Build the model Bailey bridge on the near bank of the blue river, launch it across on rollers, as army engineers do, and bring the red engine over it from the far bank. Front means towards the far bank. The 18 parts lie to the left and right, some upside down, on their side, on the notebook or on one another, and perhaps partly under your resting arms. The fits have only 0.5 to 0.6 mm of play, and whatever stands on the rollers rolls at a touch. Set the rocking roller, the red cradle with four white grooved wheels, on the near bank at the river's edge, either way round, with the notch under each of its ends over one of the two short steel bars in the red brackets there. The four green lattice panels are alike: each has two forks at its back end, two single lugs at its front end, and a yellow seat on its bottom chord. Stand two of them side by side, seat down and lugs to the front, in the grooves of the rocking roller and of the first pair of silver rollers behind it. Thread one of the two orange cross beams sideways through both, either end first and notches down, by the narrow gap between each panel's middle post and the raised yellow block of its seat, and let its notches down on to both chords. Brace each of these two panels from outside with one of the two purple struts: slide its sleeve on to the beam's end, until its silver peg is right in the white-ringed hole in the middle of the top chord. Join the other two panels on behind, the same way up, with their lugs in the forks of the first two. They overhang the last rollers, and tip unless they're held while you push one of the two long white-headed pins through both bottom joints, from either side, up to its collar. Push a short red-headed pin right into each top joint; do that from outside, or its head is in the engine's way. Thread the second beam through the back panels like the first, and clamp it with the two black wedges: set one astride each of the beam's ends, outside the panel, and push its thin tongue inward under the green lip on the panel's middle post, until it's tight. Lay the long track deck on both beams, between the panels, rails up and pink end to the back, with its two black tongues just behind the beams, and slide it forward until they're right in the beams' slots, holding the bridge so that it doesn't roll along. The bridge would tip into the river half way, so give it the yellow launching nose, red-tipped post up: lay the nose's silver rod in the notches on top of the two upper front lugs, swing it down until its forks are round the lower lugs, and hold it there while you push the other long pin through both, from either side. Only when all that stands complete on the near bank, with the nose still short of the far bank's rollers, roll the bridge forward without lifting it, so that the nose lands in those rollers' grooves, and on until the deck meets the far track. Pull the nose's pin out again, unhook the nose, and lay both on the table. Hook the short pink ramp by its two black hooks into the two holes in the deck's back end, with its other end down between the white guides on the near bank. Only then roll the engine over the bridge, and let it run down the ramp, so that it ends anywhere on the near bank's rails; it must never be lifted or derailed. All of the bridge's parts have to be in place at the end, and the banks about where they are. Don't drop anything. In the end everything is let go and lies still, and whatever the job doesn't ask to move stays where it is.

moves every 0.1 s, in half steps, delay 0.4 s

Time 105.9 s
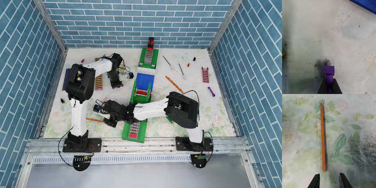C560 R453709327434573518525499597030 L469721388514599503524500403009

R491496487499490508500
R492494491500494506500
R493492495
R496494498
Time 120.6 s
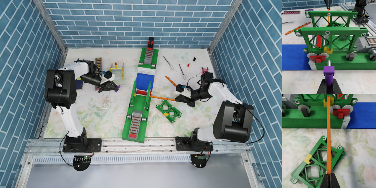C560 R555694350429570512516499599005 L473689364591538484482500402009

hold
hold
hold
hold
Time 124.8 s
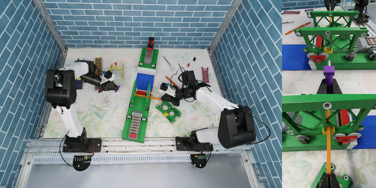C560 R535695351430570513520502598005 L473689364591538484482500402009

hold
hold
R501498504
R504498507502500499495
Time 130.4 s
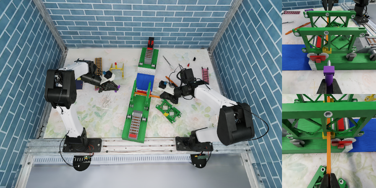C560 R534694354430570513519500598005 L473689364591538484482500402009

R497500500
R496500501
R490500504
R488500505
R484502506
R482502507
R481504509
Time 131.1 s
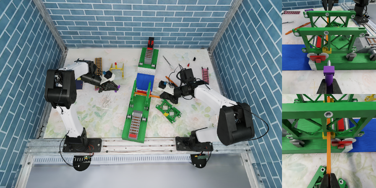C560 R533694354430570514519500598005 L473689364591538484482500402009

R481504509
R479502510500500503495
R477500510
R474498510
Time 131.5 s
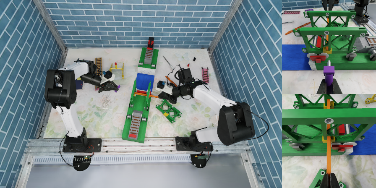C560 R531694355430570514519499598005 L473689364591538484482500402009

R475500508
R480500507
R481498509500500500495
R481498509
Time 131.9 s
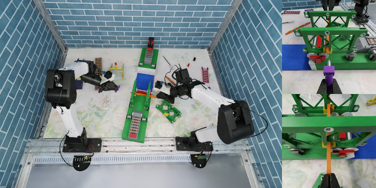C560 R528694355430570513518499598005 L473689364591538484482500402009

R482498510
R485498510
R486498512
R488498511500500500495
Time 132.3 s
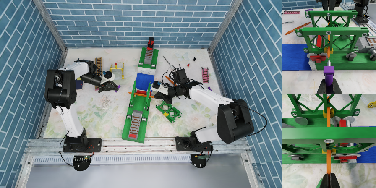C560 R525695355430570513518499598005 L473689364591538484482500402009

R489498509
R492498509
R495498510
R495498510
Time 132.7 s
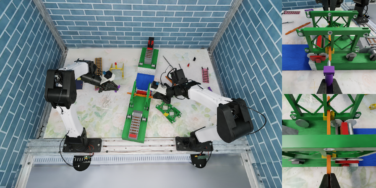C560 R523695355429570513517499598005 L473689364591538484482500402009

R495498510
R495498507
R498496504
R500496503
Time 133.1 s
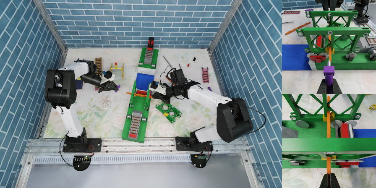C560 R523695355429570513517499598005 L473689364591538484482500402009

R500496503
hold
hold
hold
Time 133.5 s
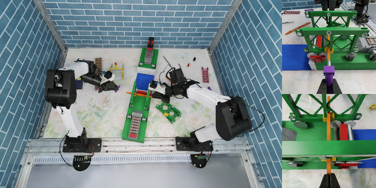C560 R522695356430570513517500598005 L473689364591538484482500402009

hold
hold
R502504499
R501504502
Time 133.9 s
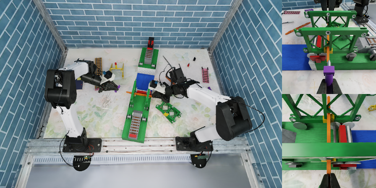C560 R522694356430570513517499598005 L473689364591538484482500402009

R501504502497500500514
R500504500497498500509
R500502500498498501507
hold
R499500496
R500500494
R499500496
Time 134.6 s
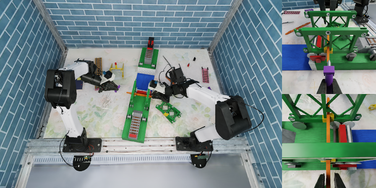C560 R522695356430570512517500598015 L473689364591538484482500402009

R499502496
R500500497
hold
hold
hold
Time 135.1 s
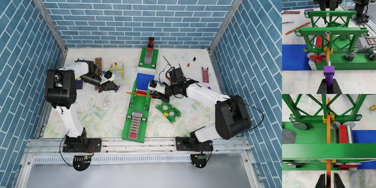C560 R522695356429570512517500599015 L473689364591538484482500402009

hold
R503502497 L508498503502500499492
R502502496499500498500 L515498505503498500492
R508498493 L530498503
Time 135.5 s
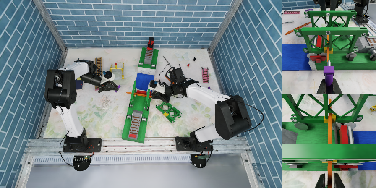C560 R522695356429570511516500599015 L473689364591538484482500402009

R512494492497498500500 L541496499
R522482489497498500500 L541498496500500497492
R531470486497498500500 L538500498
R536448487495502497522 L531502499
R540430489495506494522 L529500496497496497492
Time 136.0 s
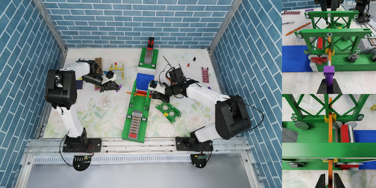C560 R522695355429570511516501599015 L476689364591539484482501402009

R531420486488512489511 L523494496
R521422479480516483500 L519492497497498497492
R510430478473524476500 L511494501
R508440479468532470500 L507496499
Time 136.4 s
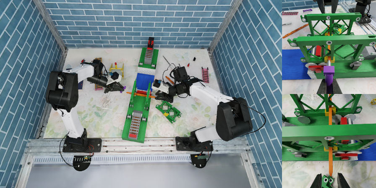C560 R527692355431571509518504598030 L482690363590540483481501402009

R500454476465538466500 L504496499
R500468479466542464500 L503496497
R497484481466548461500 L503496497
R495488486470550460500 L503496497
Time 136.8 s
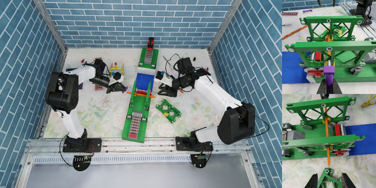C560 R529678355435575510525508597036 L484690363590540483481501402009

R494490490476554460500 L503496497
R493490492481556460500 L503496497
R492492494487558461500 L503494497
R490492495493560461500 L502496499
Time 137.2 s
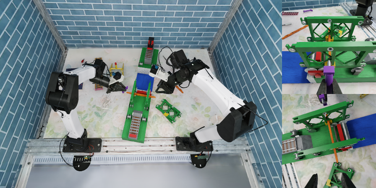C560 R526670353447585508540516590036 L484690363590540483482500402009

R487494498498562464500
R487496501504562465500
R486498502509562468500
R483498505515564468500
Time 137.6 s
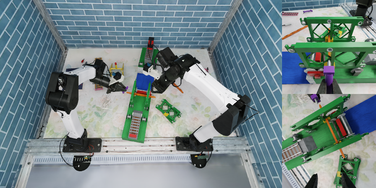C560 R521667351463593509560516579036 L485690363591539483482500402009

R481498506520564472500
R480498507526562475500
R481500509533562480500
R479500510535560483500
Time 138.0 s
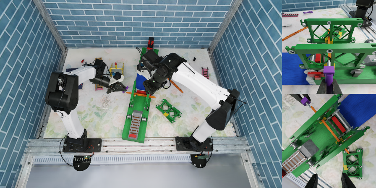C560 R515667349480597514578507563036 L485689363591538483482500402009

R475498511542558487500
R472498514546556492500
R471500515550554496500
R469498519552552502500
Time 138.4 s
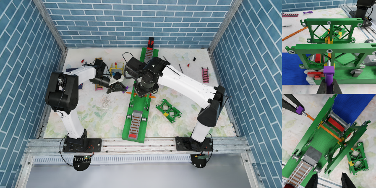C560 R508668347495597525590494543036 L485689363591538483482500402009

R469498519556550507500
R469498519559546512500
R469498519560540517500
R473498521555536518500
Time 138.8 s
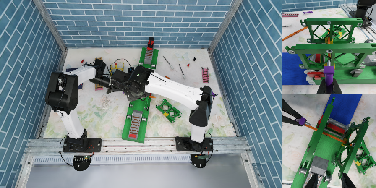C560 R501670345506592539597485521036 L485689363591538483482500402009

R482500521550530515500
R486504520544524514500
R490504516542520511500
R491504514539516511500
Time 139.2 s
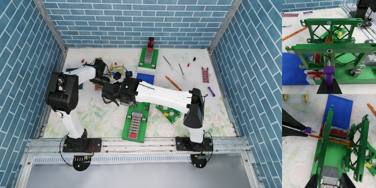C560 R495672344510583555599488500036 L485689363591538483482500402009

R491498514536514511500
R496500511532510506500
R501502510530508503500
R502498509525506502500
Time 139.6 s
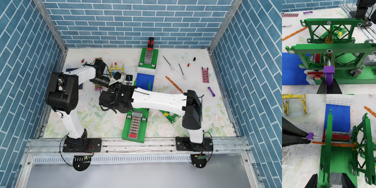C560 R493675345511575565599495489036 L485689363591538483482500402009

R502492509523506502500
R501488510521504500500
R502488509520502499500
R502488509519502497500
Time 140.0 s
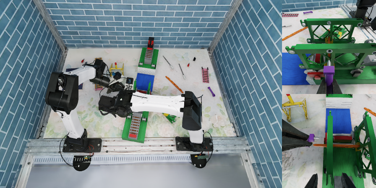C560 R493677345511571570599499485036 L485689363591538483482500402009

R504490507517502495500
R504490507516502497500
R504494507512502495500
R504496507507500496500
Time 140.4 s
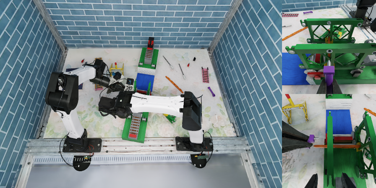C560 R492677345511569571599501483036 L485689363591538483482500402009

R504498505
R503498503
hold
hold
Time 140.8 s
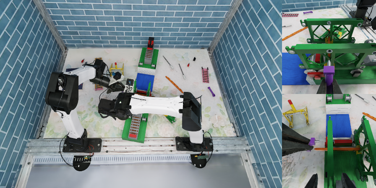C560 R492676345512565575598502483036 L485689363591538483482500402009

hold
R497508505500500503490
R495516512500500503490
R496518514500500503495
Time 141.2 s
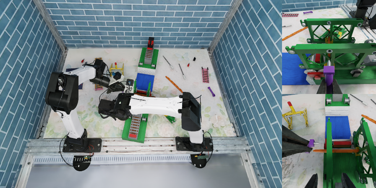C560 R493676346513563576598501483036 L485689363591538483482500402009

R496518514
R499518514
R502518514
R502514511
R504510510
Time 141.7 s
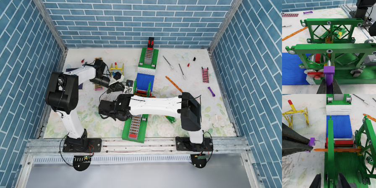C560 R492678346512563576599501484026 L485689363591538483482500402009

R505510512498502501500
R506506510
R504500510
R502500506
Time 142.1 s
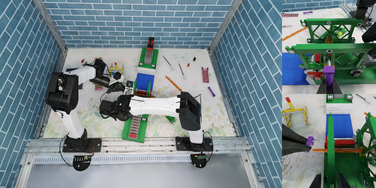C560 R492681347512563576599501484026 L485689363591538483482500402009

R502500506
R504500505
R504500505
R503500503
